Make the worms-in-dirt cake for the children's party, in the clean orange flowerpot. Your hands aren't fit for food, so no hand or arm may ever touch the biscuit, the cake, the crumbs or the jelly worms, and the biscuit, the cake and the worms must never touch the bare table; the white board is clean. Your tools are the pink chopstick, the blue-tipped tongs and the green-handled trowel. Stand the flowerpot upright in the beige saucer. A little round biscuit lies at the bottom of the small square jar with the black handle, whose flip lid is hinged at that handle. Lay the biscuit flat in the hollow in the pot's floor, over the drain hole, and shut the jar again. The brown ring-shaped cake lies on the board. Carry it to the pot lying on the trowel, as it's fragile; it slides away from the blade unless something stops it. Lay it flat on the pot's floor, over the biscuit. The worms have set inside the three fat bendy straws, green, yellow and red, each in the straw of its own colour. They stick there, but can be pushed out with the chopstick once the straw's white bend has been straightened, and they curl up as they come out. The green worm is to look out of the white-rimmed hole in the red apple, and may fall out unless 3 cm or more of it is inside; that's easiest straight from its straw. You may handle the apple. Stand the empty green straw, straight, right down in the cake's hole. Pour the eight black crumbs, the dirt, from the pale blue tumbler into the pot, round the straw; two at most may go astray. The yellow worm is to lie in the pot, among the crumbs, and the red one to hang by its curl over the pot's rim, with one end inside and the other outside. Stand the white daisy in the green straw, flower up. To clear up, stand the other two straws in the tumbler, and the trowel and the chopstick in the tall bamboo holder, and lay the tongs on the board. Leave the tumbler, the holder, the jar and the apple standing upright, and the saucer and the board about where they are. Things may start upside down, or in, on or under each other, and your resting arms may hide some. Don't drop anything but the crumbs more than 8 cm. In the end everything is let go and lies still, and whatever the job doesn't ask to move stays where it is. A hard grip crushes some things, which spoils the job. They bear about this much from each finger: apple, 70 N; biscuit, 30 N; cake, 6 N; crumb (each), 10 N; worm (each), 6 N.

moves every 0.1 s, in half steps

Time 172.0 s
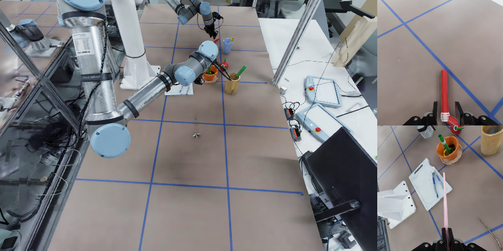C555 R504683456478588543573544447007 L557737650530591529571499430035

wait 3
L502516501
L503534503
L503550503
L503562503
L504562501
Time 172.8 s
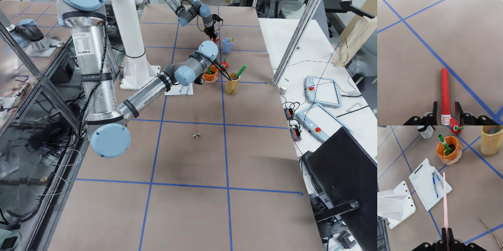C555 R504683456478588543573544447007 L558742650530591530571500430035

L502560501
L502544501
L500528500
L500516500
L500508500
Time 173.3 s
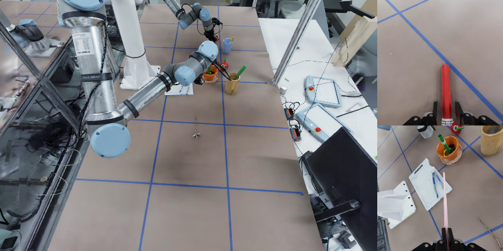C555 R504683456478588543573544447007 L558748650530591530571500430035

L501504498500498500465
L501502498500498500465
L501500498500498500465
hold
L500498500500500500481
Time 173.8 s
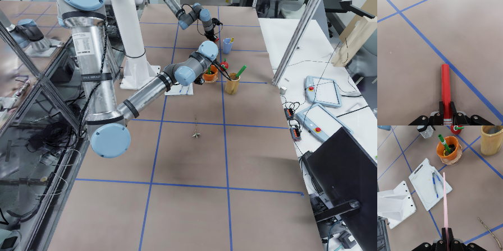C555 R504683456478588543573544447007 L558748650529591530572500430016

L500498500500500500485
L500500500500500500485
L500500500500500500485
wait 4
L500478500
L500456500
L499414497
L499380497
L493356470500502500490
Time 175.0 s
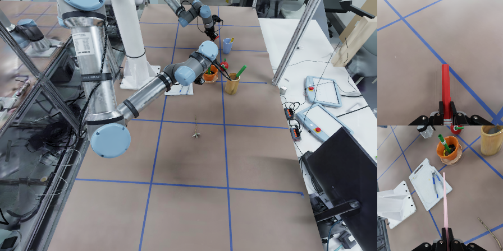C555 R504683456478588543573544447007 L558740650529591530572500430016

L488344443500506500490
L476360397500508500490
L466378357499512502490
L459400325499514502490
L453418304501516503490
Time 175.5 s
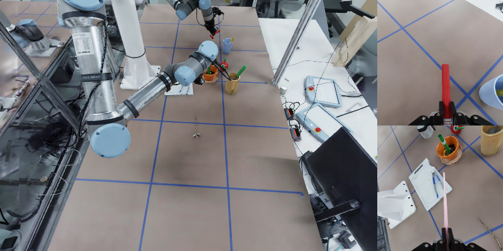C555 R504683456478588543573544447007 L554721634530591528569500427016

L451430293501516503490
L448436288501516503490
L447438285501516503490
L448440283499516502490
L448440283499518502490
